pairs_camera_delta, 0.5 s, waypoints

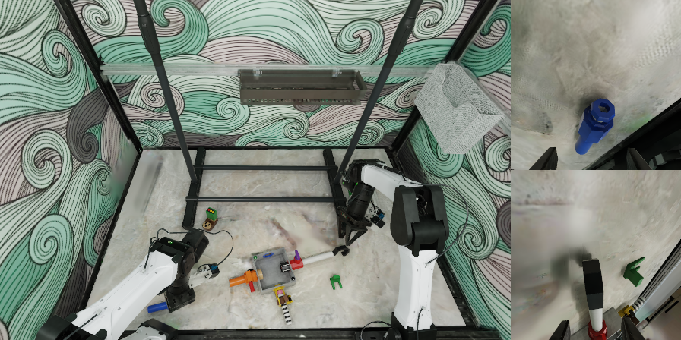R 294 223 827, -25 94 25, 21 30 -93, 36. L -224 353 713, -24 68 69, 48 70 -53, 51. Camera 844, 1 -63 -78

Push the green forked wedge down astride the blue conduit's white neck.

R: position x=+0 y=+0 z=+0 grip=+1 | L: position x=-12 y=+1 z=-2 rotation rx=+3.5 ry=-19.1 rz=-27.2 grip=+1
